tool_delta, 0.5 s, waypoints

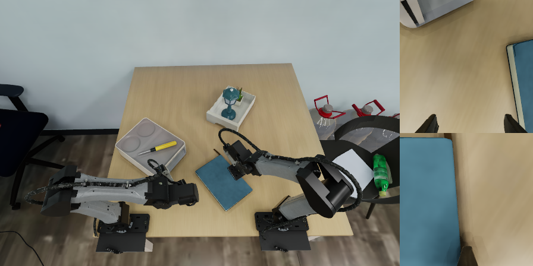R 139 913 419, -12 93 35, 84 -10 54, 0. L -105 837 293, 11 89 44, 87 -30 39, 64. Camera 930, -2 83 56, 100 3 0

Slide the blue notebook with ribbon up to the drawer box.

R497489499505501500500 L500500500500500500501
